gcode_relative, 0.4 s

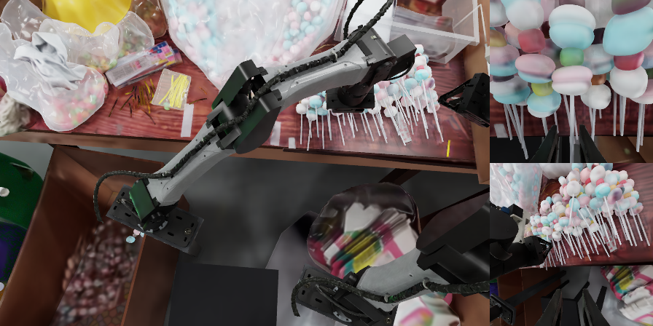R 391 -244 241, 34 46 -82, 16 -89 -43, 22. L 402 -74 76, 15 1 -99, 38 -92 5, 22. Camera -65 -25 814, 32 14 -94, 40 -92 0

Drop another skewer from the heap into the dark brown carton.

T1 G91 G1 X0.0 Y0.0 Z0.0 A0.0 B0.0 C0.0 S21.8
T2 G91 G1 X0.9 Y0.0 Z-5.8 A0.0 B0.0 C0.0 S21.9
